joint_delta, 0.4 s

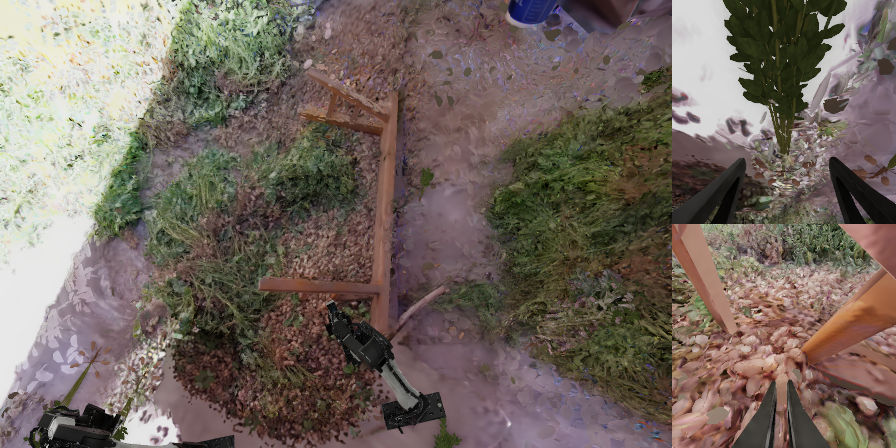R joints 33 140 44 66 16 8, 409 -142 57, 85 23 -48, 28 -96 2, 11. L joints 67 131 80 -41 8 -86, 175 706 59, 12 -8 -99, 46 89 -2, 85. Camera 70 -101 1520, 44 -8 -89, -18 -98 0

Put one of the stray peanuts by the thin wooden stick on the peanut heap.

R494528516557478486498 L500500500500500500499
